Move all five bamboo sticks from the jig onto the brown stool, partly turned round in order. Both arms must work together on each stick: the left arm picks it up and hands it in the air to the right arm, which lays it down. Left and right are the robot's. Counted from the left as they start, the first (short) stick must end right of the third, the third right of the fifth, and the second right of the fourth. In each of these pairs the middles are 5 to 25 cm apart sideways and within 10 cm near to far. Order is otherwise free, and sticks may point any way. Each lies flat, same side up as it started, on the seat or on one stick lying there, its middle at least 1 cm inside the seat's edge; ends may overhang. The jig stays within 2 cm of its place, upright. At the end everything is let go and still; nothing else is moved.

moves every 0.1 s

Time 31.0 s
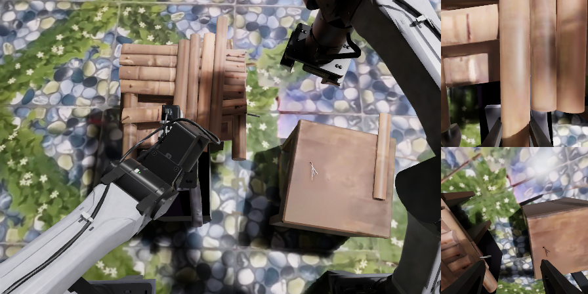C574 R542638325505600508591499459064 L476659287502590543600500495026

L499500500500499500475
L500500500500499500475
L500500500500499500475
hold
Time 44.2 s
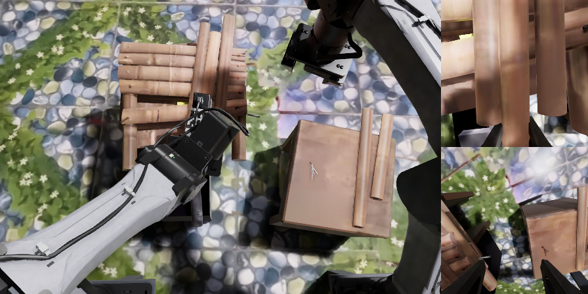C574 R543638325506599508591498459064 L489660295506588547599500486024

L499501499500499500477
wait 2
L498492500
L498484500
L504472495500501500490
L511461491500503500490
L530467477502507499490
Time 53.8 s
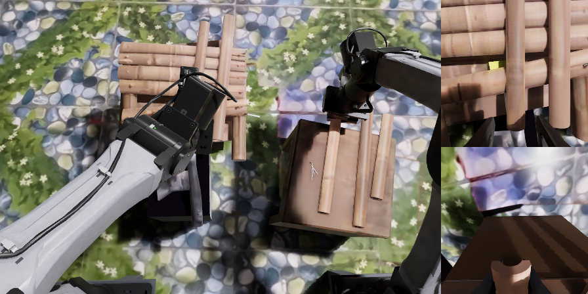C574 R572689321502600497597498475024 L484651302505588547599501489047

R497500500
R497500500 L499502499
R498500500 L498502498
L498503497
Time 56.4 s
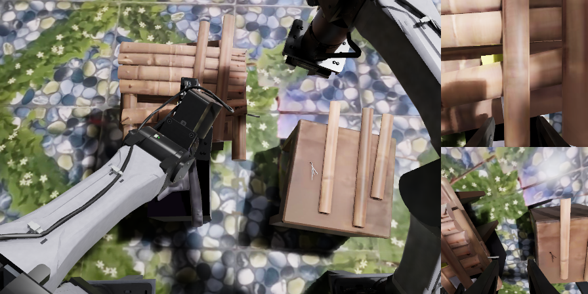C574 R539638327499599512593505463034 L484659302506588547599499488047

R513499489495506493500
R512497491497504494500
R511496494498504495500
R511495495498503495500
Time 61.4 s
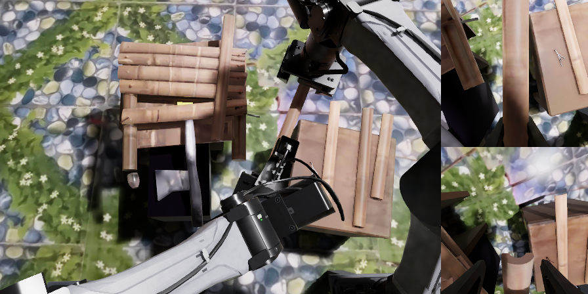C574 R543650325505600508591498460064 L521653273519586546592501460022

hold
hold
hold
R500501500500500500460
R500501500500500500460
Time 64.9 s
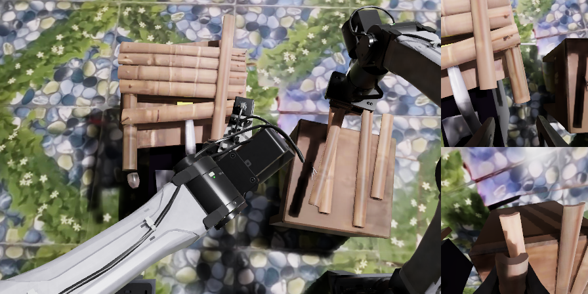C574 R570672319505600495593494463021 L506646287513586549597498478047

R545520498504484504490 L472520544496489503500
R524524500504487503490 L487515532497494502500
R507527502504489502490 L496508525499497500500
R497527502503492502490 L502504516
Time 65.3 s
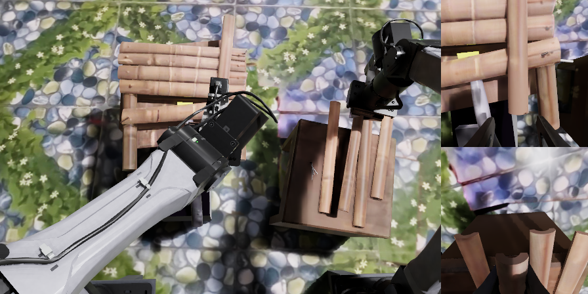C574 R583680319503600500596497472021 L497651297505588547599500489047

R496528499501495502490 L504504511
R496526496499496502490 L505505509
R497522493498497501490 L505505508
R497516493498498501490 L504505508
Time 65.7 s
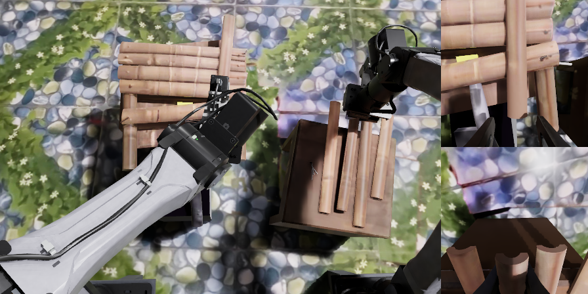C574 R582684320502600502597498475021 L497651298506588547599500488047

R497512492497498501490 L503504507
R497511491497499501490 L501502504
R497512490496499501490 L500500502
R497512490496499501490
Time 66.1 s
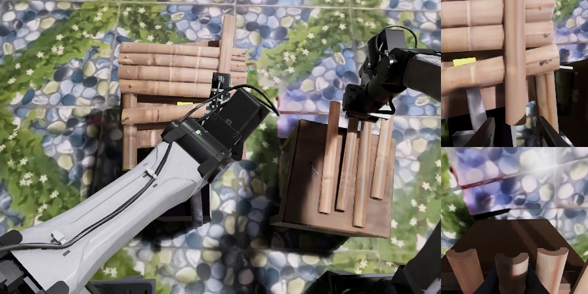C574 R583684321502600502597498475021 L498652300505588547599500489047

R497510491496499501490
R497506493497499501490
R498502496
R499501498
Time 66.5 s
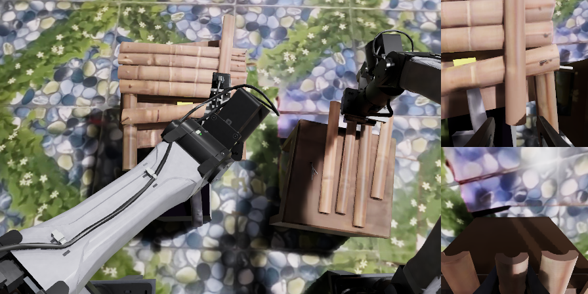C574 R582687319501600500597499476021 L498652300505588547599500489047

R499500498
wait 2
R499500499500500500514 L500509502
R499500499500500500511 L501517503
R499492499500500500510 L501522503
R500484501 L499525501
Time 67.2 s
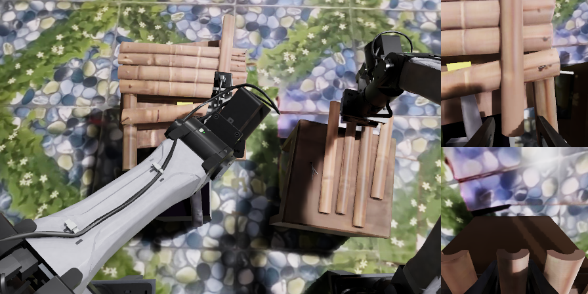C574 R582687318501600499597499476032 L499654302506588548599499489047

R500471501 L497522498
R500459501 L495519497
R494440505 L495515496
R487423509505502500500 L495512494
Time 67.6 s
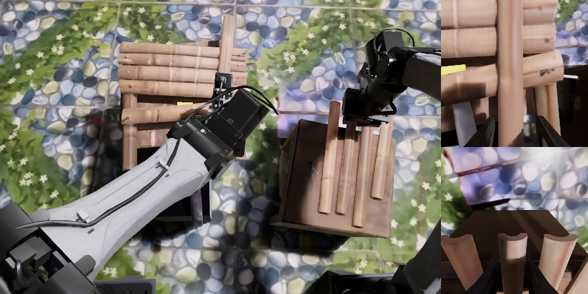C574 R582684317501600495597498476032 L499657303507587549599499489047

R469417511507504499500 L495512493
R455421508506508499500 L494512492497500502500
R446429503504510499500 L494512492497500502500
R446434500503513498500 L494512492497500502500
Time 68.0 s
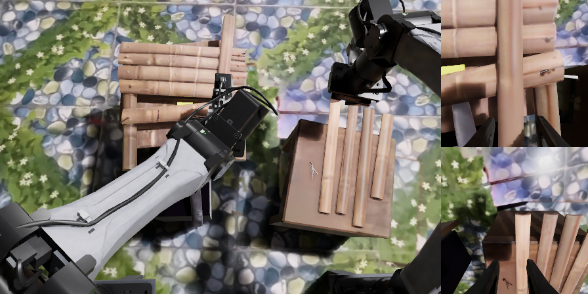C574 R567664323501600503597500477032 L500657303507587549599498489047

R450434499503515497500 L495510493498499502500
R453433500504516497500 L497507495
R463443499503516496500 L499503498
R472458496500515495500
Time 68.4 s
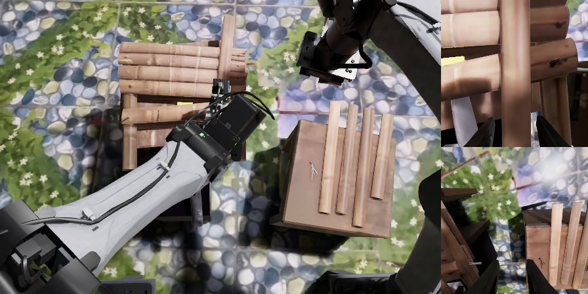C574 R544642327498599512595505469032 L498660301505588547599500489047

R488479492496513494500
R499489492495511494500
R508493492496509494500
R510492496499507494500
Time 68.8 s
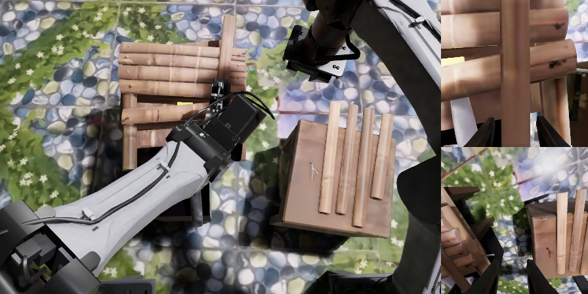C574 R540640325500600508593503463032 L498660301505588547599500489047

R510493498500505495500
R509493500501504496500
R508493501502503496500
R508493501502503496500
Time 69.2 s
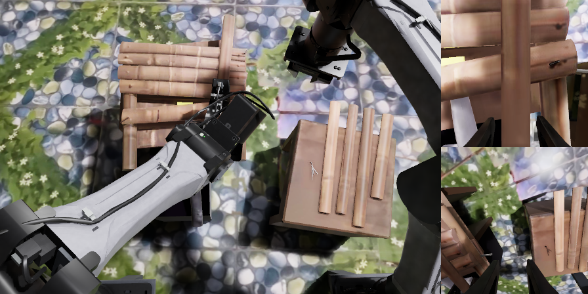C574 R541639325502600507592500461032 L498660301505588547599500490047

R507493501502503497500
R504494501501502498500
R503496500
R501498500
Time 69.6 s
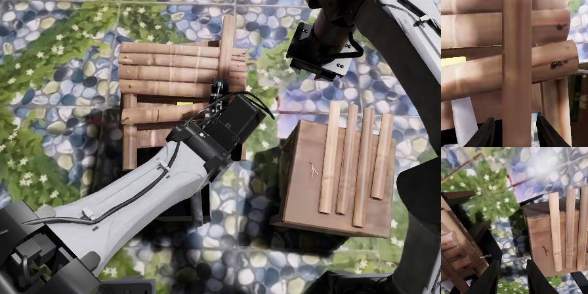C574 R542638325505600508591499459032 L498660301505588547599500490047

hold
hold
hold
R500501500500500500532 L500500500499501500460
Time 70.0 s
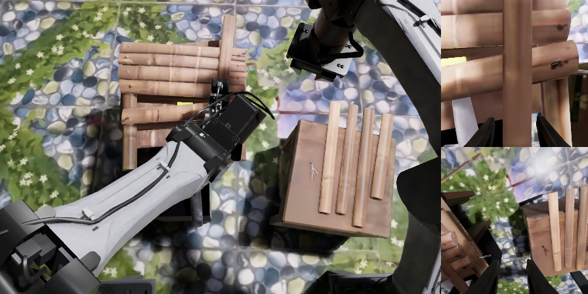C574 R542638325505600508591499459040 L498660301505588547599500490037

R500501500500500500532 L500500500499501500460
R500501500500500500518 L500500499499501500473
L501500499500501500476
L501500499500501500476
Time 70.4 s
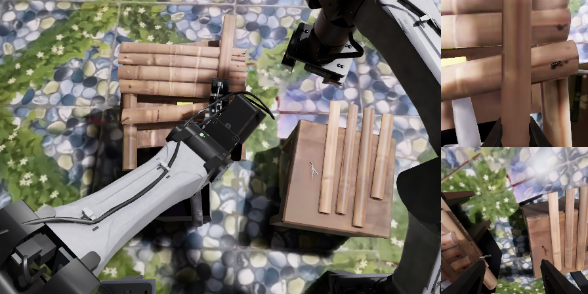C574 R542638325505600508591499459064 L498660301505588547599500490025

L501500499499501500476
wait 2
L501491499
L501483499
L505471493500502500490
L509460488500504500490
L523464469502509499490
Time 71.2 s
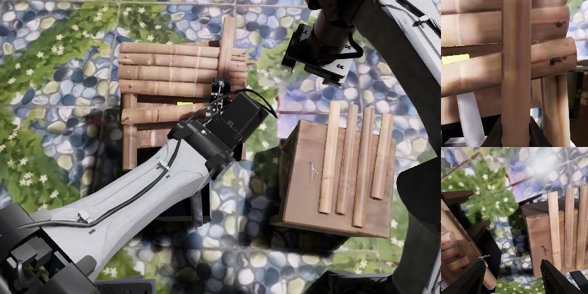C574 R543638325505600508591498459064 L498657299503589545599502488025

L537471451504514497490
L546480437505517497490
L542491433504517498490
R500505501 L533494446504512498490
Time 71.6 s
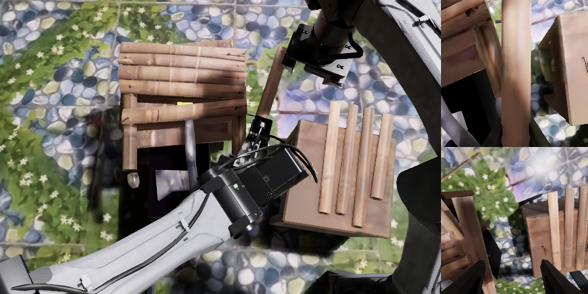C574 R543638324505600507591498459064 L513655278514589543594502465025

R500511502 L527492459505508496490
R500519504 L519488476506503495490
R499521508503500501500 L513486487506501494490
R499520510504500502500 L508484497505499494490
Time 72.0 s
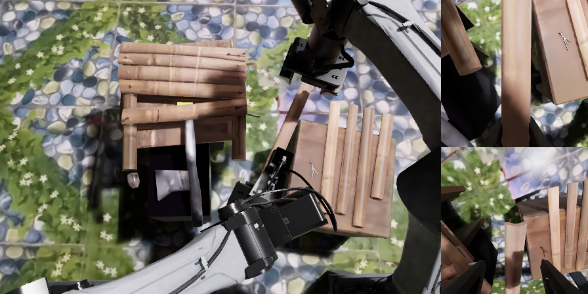C574 R543647322507600503591495459064 L518657268517589543590503457025

R499516513506500502500 L505484502505498494490
R499509513506500502500 L504483503505497495490
R499503513506500502500 L504483503504498495490
R499497512506500502500 L504484503504498495490
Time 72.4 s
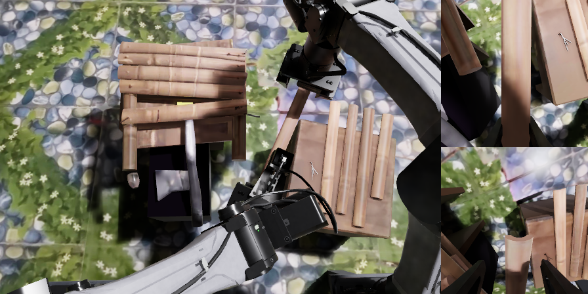C574 R543651324507600504591496459064 L518657268517589543591503458025

R500496509505500502500 L504484503504498495490
R501496507504499501500 L504485503504498495490
R501495506503499501500 L504488502503499496490
R501493507503499501500 L503494501
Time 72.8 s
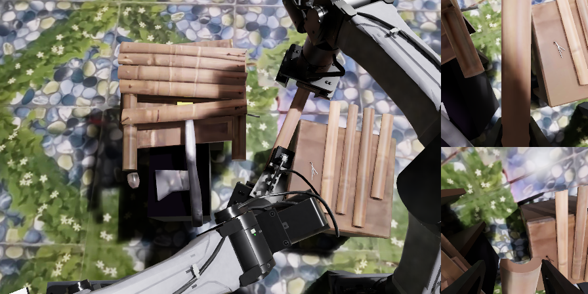C574 R543652324506600505591496459064 L519653269520586546591501459025

R500493506503500501500 L501499501
R500493505503499501500
R500493505503499501500
R500493504
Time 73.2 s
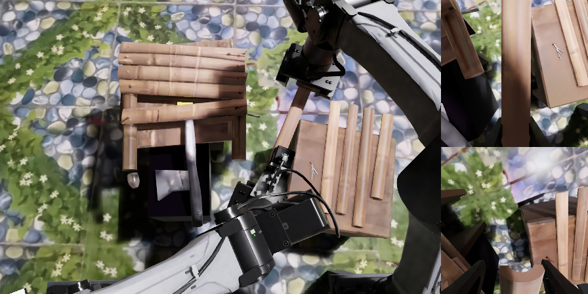C574 R543652324506600505591497459064 L519653269520586547591500460025

R500494503
R500494502
R499494501
R499495501
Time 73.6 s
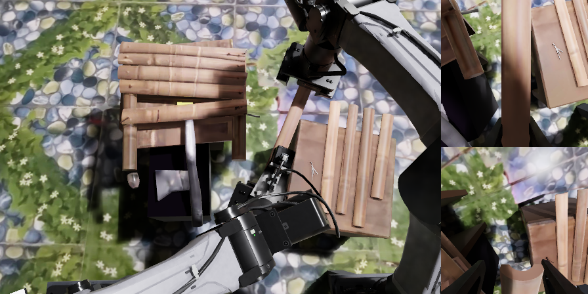C574 R543651325506600507592497460064 L519653269520586547591500460025

R499496501
hold
hold
hold
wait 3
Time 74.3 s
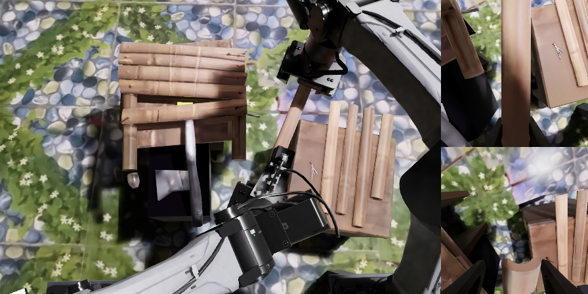C574 R543650325505600508592498460064 L519653269520586547592500460025

R500501500499501500460
R501501500500501500460
R500502500499501500460
R499503498499500500475 L502500498
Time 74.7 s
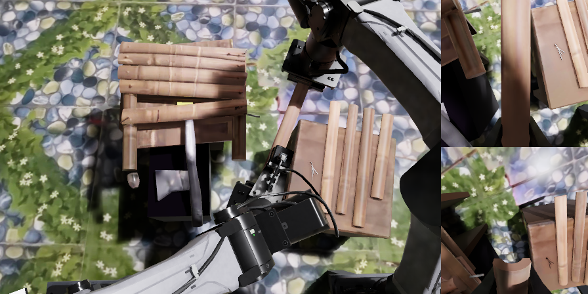C574 R543650326506600508591498460024 L519653269520586547592501461025

R500503498499500500477 L502500498
R500503499499500500477 L502500498
R500503499499500500477 L502500498
R500502498 L502500498
R500502499 L501500498
R500503499 L501500499
R500502499
R500502499
R500502499
R500502499
R499502499
R499502499
R500502499
R500502500
R500502499
R499502499
R500502499
R500502499
R500502499
R500502499
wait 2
L501499500500500500524
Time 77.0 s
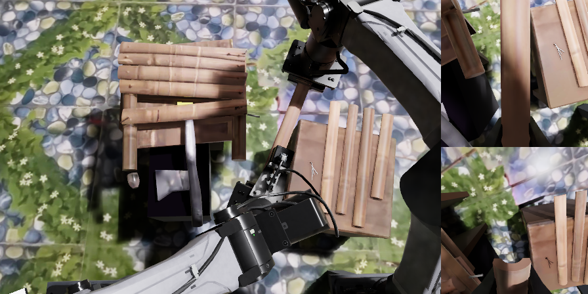C574 R543650325506600508591498459024 L519653269520586547592500460026

L500500500500500500524
L500499500500499500521
L499499502501497500500
L499498503502496500500
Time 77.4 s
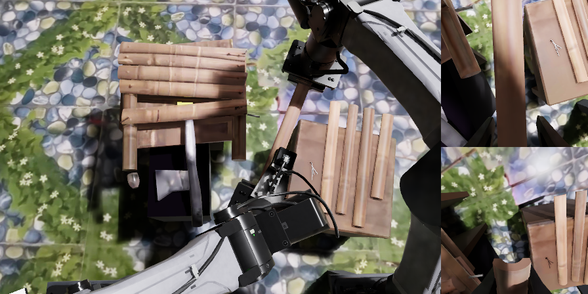C574 R543650325506600508591498459024 L520653268521587545590500457047

L499498503501496500500
R501508502 L497491499501497500500
R502515505 L495485495501497500500
R510528510499500501490 L489477490501497501500
R517539515498500501490 L484469488502497500500
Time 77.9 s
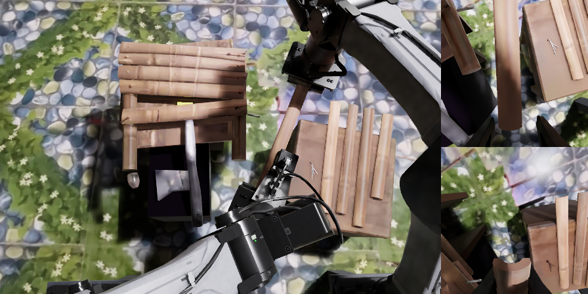C574 R544654326506600508591498459024 L519650266522587545590500457047

R536553521495499502490 L464466494502493500500
R550560526493497503490 L444469500501490501500
R548559524493496504490 L427476505500488503500
R540555521494495504490 L415486506498487506500
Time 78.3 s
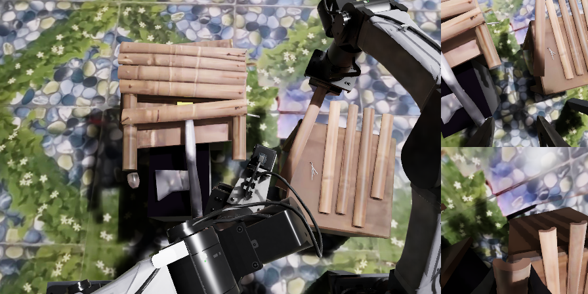C574 R562673332504600498590496456024 L508636266524584549593494463047

R518544516498494503490 L412493505497487508500
R501536514501493503490 L415495502496489509500
R493526511503494503490 L427498499495492508500
R493523508502496502490 L438501496494495508500
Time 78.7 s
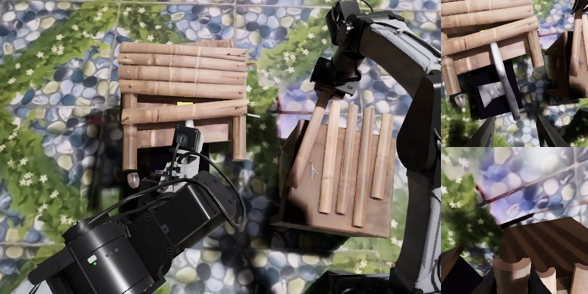C574 R566684335502600498591497459024 L485628270516583553597495478047

R494519503501497502490 L457507493494498507500
R495518500 L470512491493500507500
R495514498 L482514491494502506500
R496511498 L488515492494502505500
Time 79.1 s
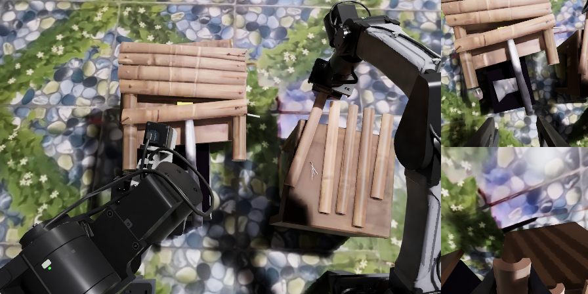C574 R565687337502600500592498460024 L477627270513585552598498480047

R496509497 L491514493495501504500
R496508496 L492513494496501503500
R496508495 L492512495496500503500
R496508495 L493512495496500503500
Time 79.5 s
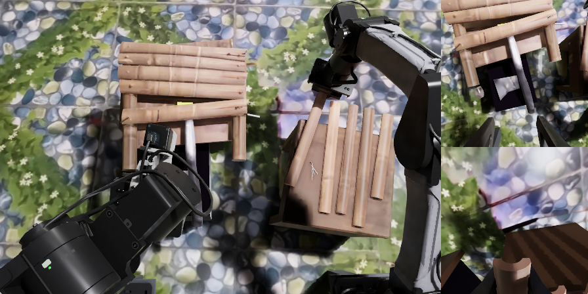C574 R565687337501600500592499460024 L476628269512586550598499479047

R497507496 L494510496497500502500
R497505497 L497506498
R497502498 L498503499
R498501499
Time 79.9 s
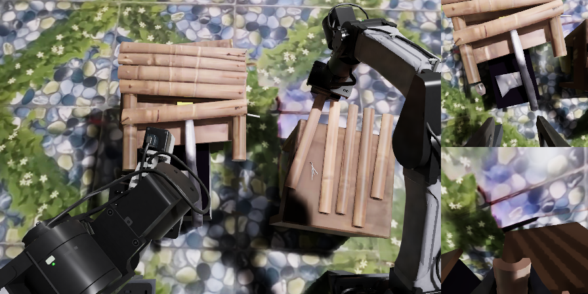C574 R565688336501600499592499461024 L475630268510587548598500479047

hold
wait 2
R500501499500500500514
R500501499500500500511
R500501499500500500510
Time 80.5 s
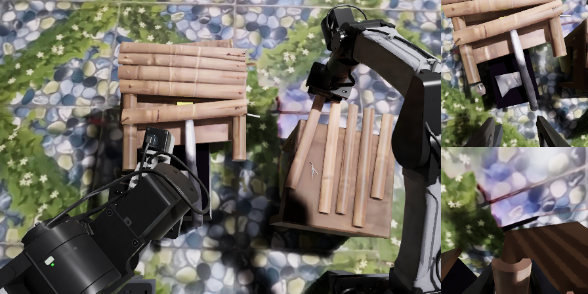C574 R564689335501600498592498462035 L475630268510587548598500479047

hold
R501498502
R501498502
R501490502
R501481502
R501467502
R501453502
R501432508503501499500
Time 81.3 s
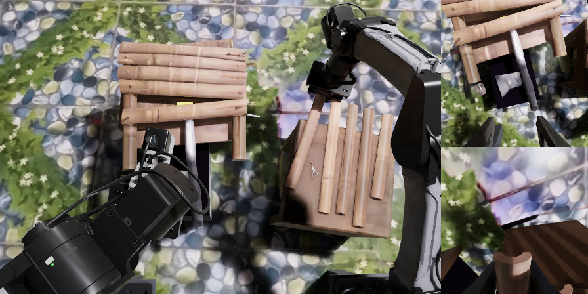C574 R564686335501600497592498462035 L475630268510587548598500479047

R501414513505501498500
R501409518508501497500
R502411518510500496500
R503430508507501496500
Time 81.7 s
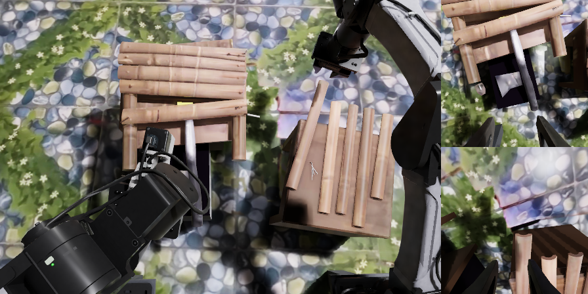C574 R563668344500600506593502462035 L475630268510587548598500479047

R506447500504501495500
R507461495502501495500
R507469494501502496500
R507473495502502496500
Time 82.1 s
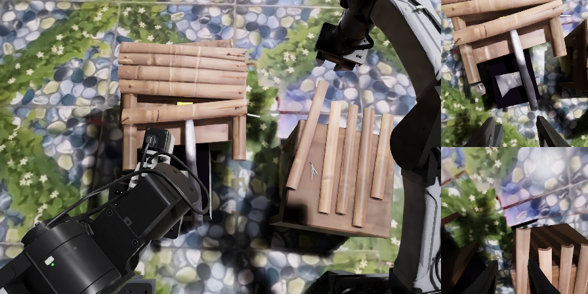C574 R563663344501600505593501463035 L475630268510587548598500479048

R506473497503502496500
R506474499503502497500
R506474499503502497500
R505474500504501497500
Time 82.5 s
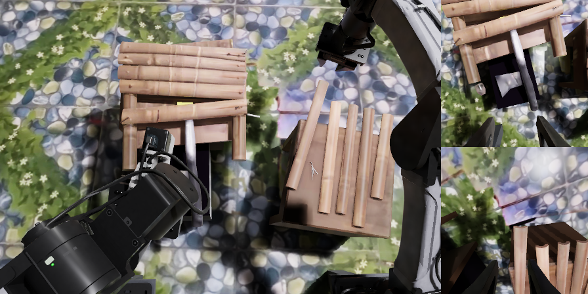C574 R564661344503600505593499462035 L475630268510587548598500479048

R503478501504501498500
R502485501
R500494501
R500503500
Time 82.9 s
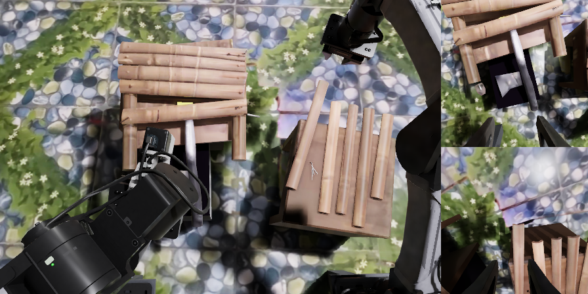C574 R564655344505599509592499461035 L475630268510587548598500479048

R499505500
R499505500
R499505500
R500505500
R500505500
R500505500
R500505500
R500505500
R500505500
R500504500
R500504500
R500504500
R500504501
R499503501
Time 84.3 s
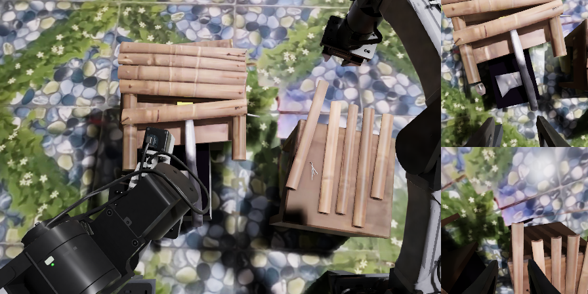C574 R564656343505600508592498461035 L475630268510587548598500479048

hold
hold
hold
hold
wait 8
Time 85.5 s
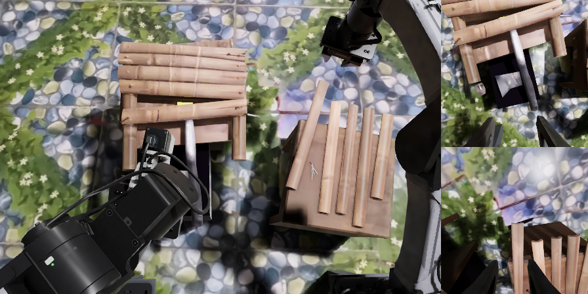C574 R564656343505600507592498461035 L475630268510587548598500479048

done
